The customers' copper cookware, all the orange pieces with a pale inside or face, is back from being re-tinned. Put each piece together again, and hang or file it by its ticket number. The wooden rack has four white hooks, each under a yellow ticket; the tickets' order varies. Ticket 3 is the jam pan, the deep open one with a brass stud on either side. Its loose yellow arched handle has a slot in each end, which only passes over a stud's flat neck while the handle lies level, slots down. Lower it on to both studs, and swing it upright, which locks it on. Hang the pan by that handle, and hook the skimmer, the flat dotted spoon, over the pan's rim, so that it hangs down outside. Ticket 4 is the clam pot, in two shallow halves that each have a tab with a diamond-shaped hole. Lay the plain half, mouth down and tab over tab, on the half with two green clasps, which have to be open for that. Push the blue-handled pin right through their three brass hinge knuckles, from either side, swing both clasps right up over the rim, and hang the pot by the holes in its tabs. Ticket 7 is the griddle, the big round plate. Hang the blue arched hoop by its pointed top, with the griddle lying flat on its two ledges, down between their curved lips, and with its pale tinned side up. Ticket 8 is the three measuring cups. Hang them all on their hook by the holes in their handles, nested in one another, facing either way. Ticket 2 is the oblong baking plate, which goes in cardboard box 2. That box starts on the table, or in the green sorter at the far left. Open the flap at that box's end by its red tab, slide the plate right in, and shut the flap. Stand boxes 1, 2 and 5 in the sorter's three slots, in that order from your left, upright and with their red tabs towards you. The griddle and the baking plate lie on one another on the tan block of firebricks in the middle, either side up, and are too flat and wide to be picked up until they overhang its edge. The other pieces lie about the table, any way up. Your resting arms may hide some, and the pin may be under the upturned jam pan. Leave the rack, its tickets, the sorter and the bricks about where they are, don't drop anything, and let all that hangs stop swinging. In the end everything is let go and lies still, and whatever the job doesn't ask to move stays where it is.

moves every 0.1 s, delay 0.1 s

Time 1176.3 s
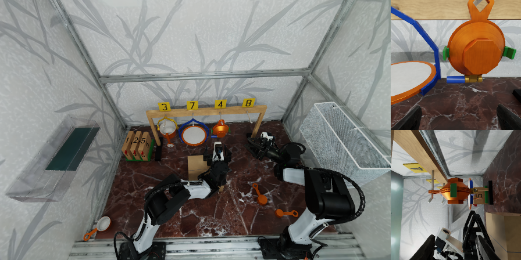C549 R560662367413499550497600497059 L519672371495501600600497505090

R508532456475499480506 L457483488498488488500
R509538458473499481500 L456488487497488489500
R510533459475499482500 L455489488497488489500
R511524461478499483500 L456490488497488489500
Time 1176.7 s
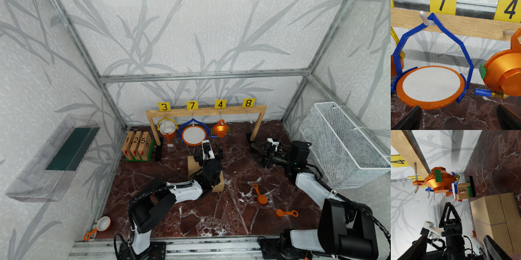C549 R563667356416523549514597479064 L506665367484503599598486517090

R510521462481498484500 L456490487497488489500
R510521464482498486500 L456491486497488490500
R510519464483498487500 L455492485497488490500
R507512473487498490500 L467497489497491493500
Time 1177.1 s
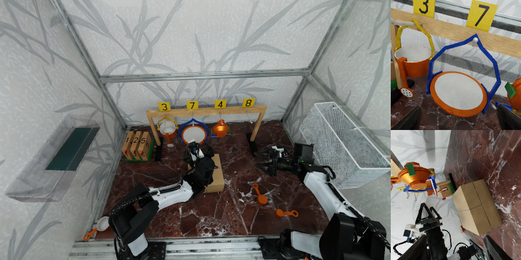C549 R568672347421543544527588462064 L493659363473506596593475528090

R507508474489498490500 L467498489497491493500
R508507475489498489500 L465498488496490493500
R511508472488499488500 L458496486495489493500
R508505478491499490500 L467496488497491494500
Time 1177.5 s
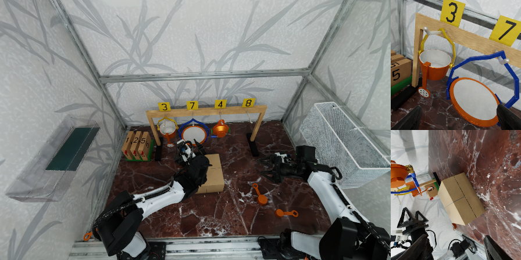C549 R571676339426556538536580452064 L483655360465510593587467536090

R509506477490499490500 L467496488497491494500
R511508476489499490500 L466498488496490494500
R514509474488499488500 L459494486495489493500
R510506480491498491500 L467492488497491494500
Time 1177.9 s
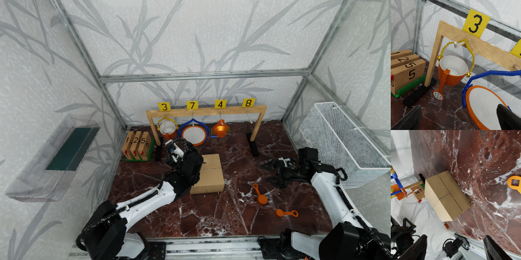C549 R574679333433567532543571444064 L472653357457515589581463545090

R510507479490498490500 L468488488498490493500
R512508478489498490500 L466489487497490492500
R516510475488499488500 L459486486497488491500
R512507480491499491500 L468488488498491493500
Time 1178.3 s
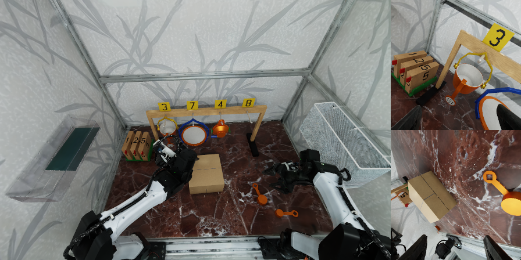C549 R578682327440576525550560438064 L462648354450519584573457553090

R512508480490499491500 L469492485497491493500
R513510479489499491500 L469499483494490492500
R514512478488499490500 L464499482494489491500
R515514477487499490500 L461502476493487490500
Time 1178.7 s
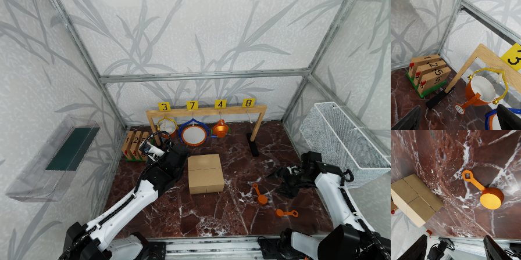C549 R583685322448583519555549433064 L451645351443525578562452561090

R514516477487499490500 L461508472492487490500
R513516478487499491500 L466512472491488491500
R511517479487499493500 L469520470490488491500
R510516479487499493500 L471525468490488491500
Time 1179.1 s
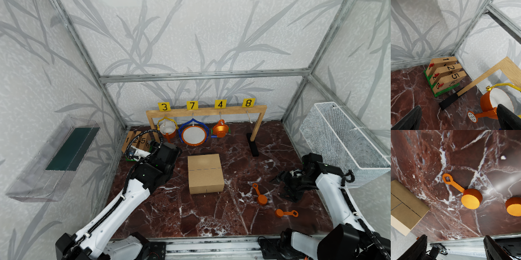C549 R587689318457590512559538429064 L440647344436536568549450572090

R508516480488499494500 L473527468490488491500
R508516480488499495500 L473530467489487491500
R508515481488499495500 L474535466488487492500
R508514482488499495500 L475538466487487492500
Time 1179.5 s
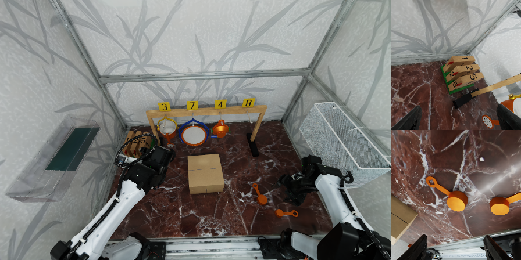C549 R591693315464593507561529426064 L432653336433547557534451580090

R507514481487499495500 L475538466487487492500
R507514480487499495500 L475536466488487492500
R508513480487500496500 L476534467488488492500
R508513480487500496500 L476534466488488492500
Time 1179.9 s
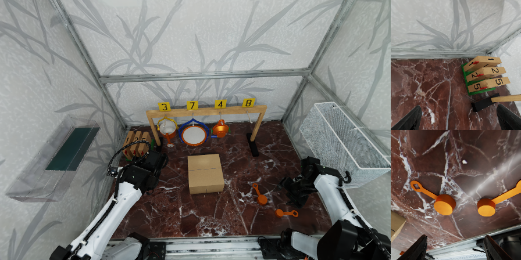C549 R594696312471596501563520425064 L425663328431558543518457588090

R508513480487500495500 L477534467488488492500
R507513480487500495500 L478533467488489492500
R507513480488500495500 L478533468487489492500
R508513480488501495500 L478533467487489492500
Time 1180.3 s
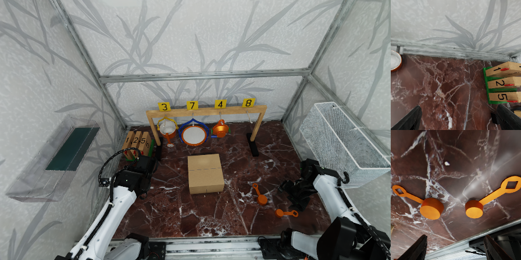C549 R596699308476597494564511424064 L416673319431567528501463593090

R508513481488501495500 L479532469487490492500
R506509486490501497500 L479532470488491492500
R503506490492501498500 L479530471488491491500
R501504492494501499500 L480530472488492491500
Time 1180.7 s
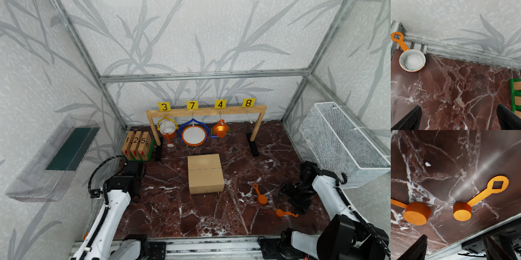C549 R598702305480597489564504424064 L408682310435575510484473595090

R500503493494501500500 L481530472488493491500
R499503493495501501500 L481530472488493491500
R498502493495501501500 L483528474489494492500
R498502494495501501500 L489521482491497494500
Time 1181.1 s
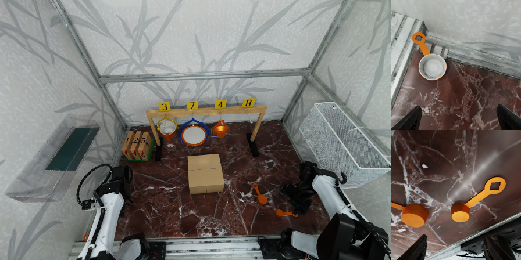C549 R599702305481597487564503423064 L400690301441581496470483594090

R498501494496501501500 L493519486491498494500
R498500495497500501500 L494518487492498494500
R498499496 L493518484492497495500
R499499497 L495517484492497495500
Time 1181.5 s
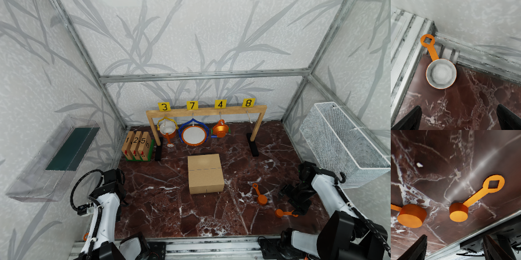C549 R599702304480597485563501423064 L397695297446583490465488593090

L497514487493498496500
L498512489493499496500
L499511489494499496500
L499511488494499496500
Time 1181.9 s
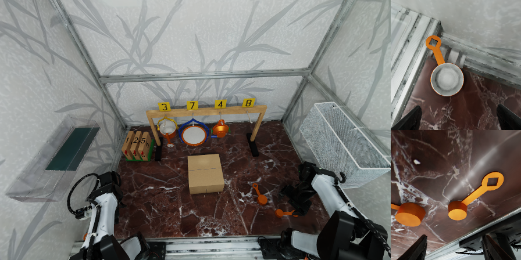C549 R598702304480597484563500423064 L395697295448584486462492592090

L499511488493499496500
L500511489493499496500
L501509491494499497500
L503507492495500498500
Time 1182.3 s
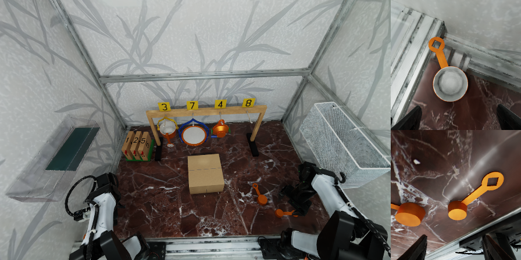C549 R598702304480597484563500423064 L394699294450585484460494591090

L504506492495500498500
L504505492495500498500
L504504492495500498500
L504504492495500498500
L503504493495500498500
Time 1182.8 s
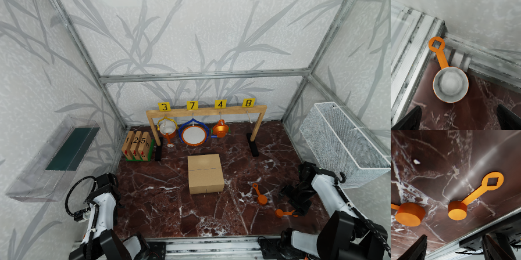C549 R598702304480597484563500423064 L394700294450585483460495591090

L503503493496500498500
L502502495497500499500
L501500496
L500499498
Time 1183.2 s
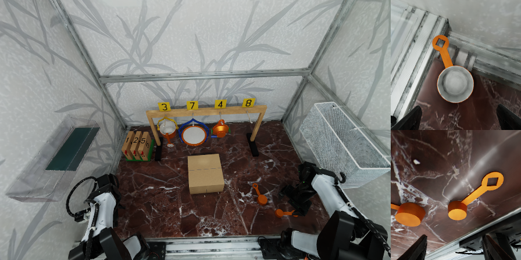C549 R598702304480597484563500423064 L395701292452586480460498592090

hold
hold
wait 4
R497511499499500500500
R495521497498499500500
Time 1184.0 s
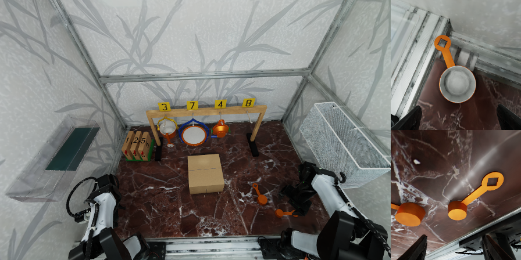C549 R598703303480597484564500423064 L395701292452585480460499592090

R494524498
R496522501
R497519503
R498518503
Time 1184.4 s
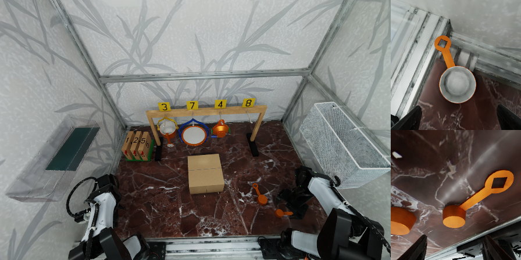C549 R597709301480596481565499424064 L395701292452585480460499592090

R497515503
R498513503
R498510503
R498510502
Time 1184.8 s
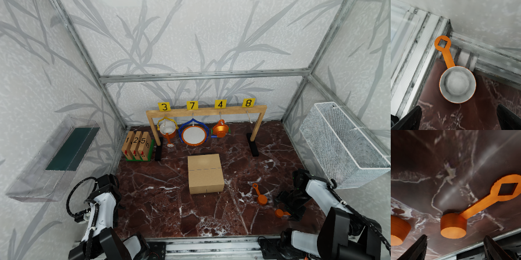C549 R596713300480596482565499424064 L395701292452585480460499592090

R497511502
R497512501
R498509502
R499506503
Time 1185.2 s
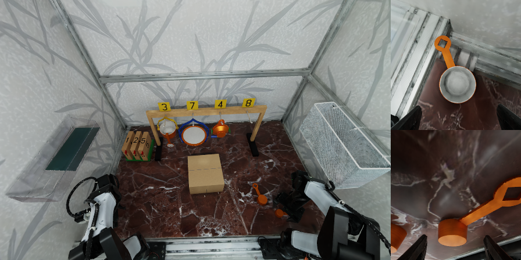C549 R596715299480596482565499424064 L395701292452585480460499592090

R499503504
R498503503
R498503502
R498502502
